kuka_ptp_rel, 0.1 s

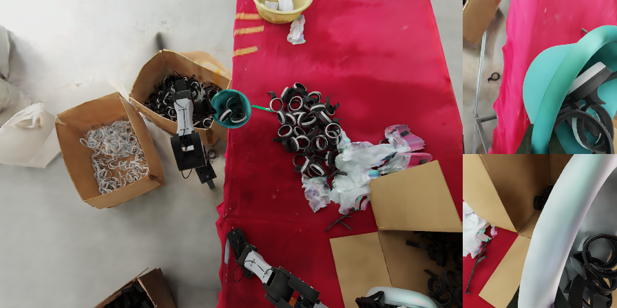R joints -58 110 83 -21 -56 -35, 367 -551 199, 90 12 -41, 8 -99 -12, 21. L joints 75 64 44 -62 40 -6, 152 381 140, 65 -6 -76, 74 -19 65, 14. Camera 0 -114 1103, 13 27 -95, 90 -44 0

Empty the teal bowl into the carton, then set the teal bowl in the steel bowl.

R: PTP_REL {A1 -0.28, A2 -0.35, A3 -2.15, A4 4.00, A5 -1.40, A6 3.67}
R: GRIP(0.0)
L: PTP_REL {A1 3.49, A2 2.31, A3 -0.40, A4 3.95, A5 -0.40, A6 -2.17}
L: GRIP(0.0)
